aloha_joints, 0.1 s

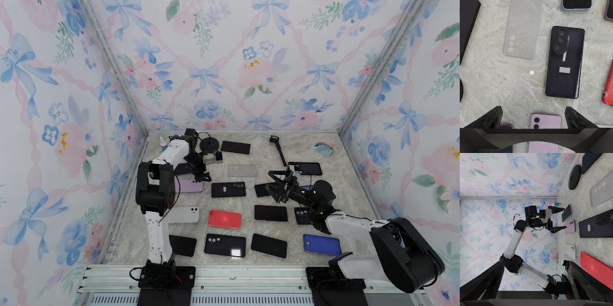R joints 23 78 21 57 -37 91, 292 -72 212, 50 87 0, -1 1 -100, 91. L joints -7 120 96 -58 25 73, 422 180 78, 7 -44 -90, -99 -14 0, 91. Camera -117 75 885, 63 0 -78, 0 -100 0
[-0.126, 2.103, 1.680, -1.006, 0.428, 1.271, 0.99, 0.394, 1.363, 0.375, 0.999, -0.650, 1.581, 0.99]

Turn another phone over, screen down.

[0.032, 2.238, 1.929, -1.216, 0.317, 1.440, 1.00, 0.394, 1.363, 0.375, 0.999, -0.650, 1.581, 1.00]
